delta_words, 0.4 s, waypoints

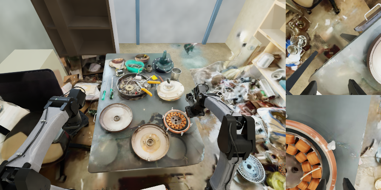R 316 762 490, -5 97 24, 98 0 20, 24. L -310 639 328, -20 97 14, 60 1 80, 44. Camera 825, 1 76 65, 100 -2 0

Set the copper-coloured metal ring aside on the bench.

R right 2 down 22 near 2 tipaway 0 open 1 L right 0 tipaway 0 open 1
